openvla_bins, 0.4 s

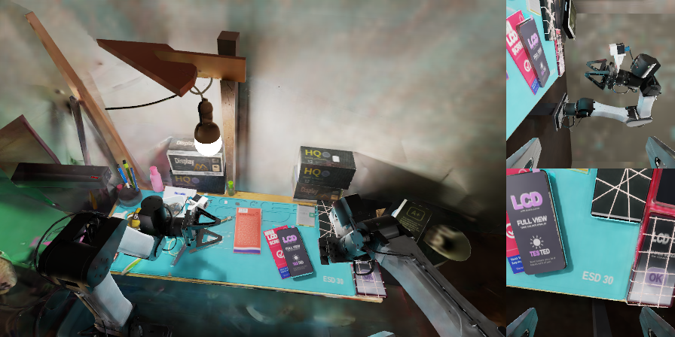R 235 239 740, -4 46 89, 100 -3 6, 87. L -104 178 765, 100 8 -1, 5 -68 -73, 91. Camera 846, 3 -67 -74

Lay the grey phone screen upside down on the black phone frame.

128 128 128 129 127 128 237 128 128 128 128 128 128 248
